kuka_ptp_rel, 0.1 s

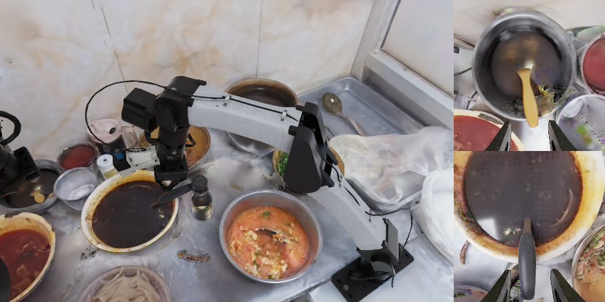R joints 40 135 138 -80 -7 -36, 375 -10 132, 9 22 -97, 97 -24 4, 43. L joints -8 138 138 -70 -2 -16, 540 278 123, 34 -1 -94, 14 -99 7, 40. Camera -74 84 710, 58 -34 -74, -50 -87 0

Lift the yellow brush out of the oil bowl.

R: PTP_REL {A1 0.10, A2 -0.19, A3 -0.34, A4 0.44, A5 0.23, A6 0.06}
R: GRIP(44.3)
L: GRIP(40.8)
